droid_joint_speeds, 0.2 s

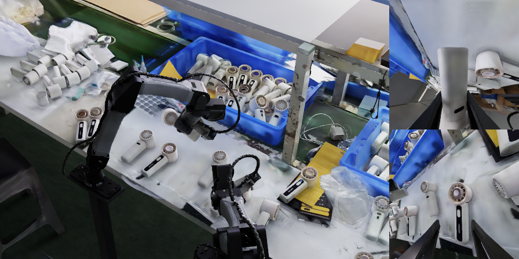R joints 46 37 15 -21 18 60, 196 -162 90, 70 28 -65, -15 -84 -53, 57. L joints -39 115 94 -80 -35 35, 327 152 131, 24 54 -80, -93 -11 -36, 40. Camera -778 -762 1313, 61 47 -64, 61 -79 0

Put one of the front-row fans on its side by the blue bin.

[0.00, 0.00, 0.00, 0.00, 0.00, 0.00, 0.39, 0.16, 0.16, 0.13, 0.01, -0.19, -0.58, 0.71]
